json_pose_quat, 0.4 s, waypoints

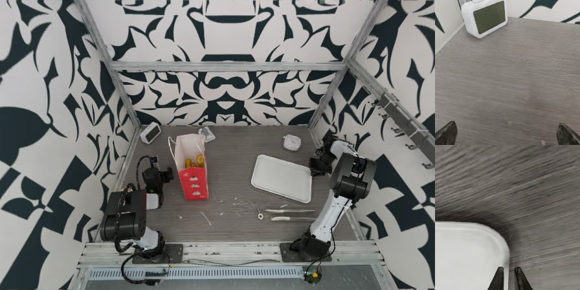R 357 -452 32, -1 4 -100, -32 -95 -3, 12. L 371 355 68, 89 17 -43, 19 -98 0, 92. Camera -131 69 882, 63 -1 -78, -1 -100 1
{"right": {"position": [0.357, -0.452, 0.032], "rotation": [0.018, -0.987, 0.161, 0.006], "gripper": 0.012}, "left": {"position": [0.371, 0.355, 0.068], "rotation": [0.049, -0.841, -0.081, -0.533], "gripper": 0.092}}

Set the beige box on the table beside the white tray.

{"right": {"position": [0.359, -0.455, 0.076], "rotation": [-0.001, -0.987, 0.162, 0.004], "gripper": 0.034}, "left": {"position": [0.322, 0.379, 0.113], "rotation": [0.060, -0.862, -0.138, -0.485]}}
